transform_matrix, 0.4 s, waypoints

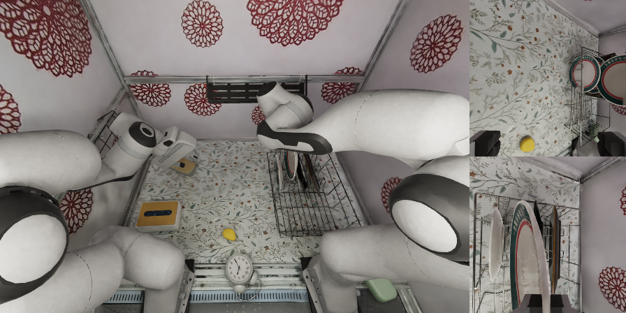R 405 -193 326, -1 -49 -87, 0 -87 49, 4. L 356 227 295, 1 -66 -75, 1 -75 66, 78. Camera -136 47 897, 64 0 -76, -2 -100 -1
right matrix: 1.000 -0.004 -0.006 0.405 -0.006 -0.873 -0.488 -0.193 -0.003 0.488 -0.873 0.326; gripper: 0.004
left matrix: 1.000 0.007 0.007 0.356 0.009 -0.749 -0.663 0.227 0.000 0.663 -0.749 0.295; gripper: 0.078

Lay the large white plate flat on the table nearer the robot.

right matrix: 1.000 -0.004 -0.004 0.389 -0.006 -0.912 -0.411 -0.181 -0.002 0.411 -0.912 0.400; gripper: 0.000
left matrix: 1.000 -0.002 -0.003 0.368 -0.004 -0.548 -0.836 0.199 0.000 0.836 -0.548 0.287
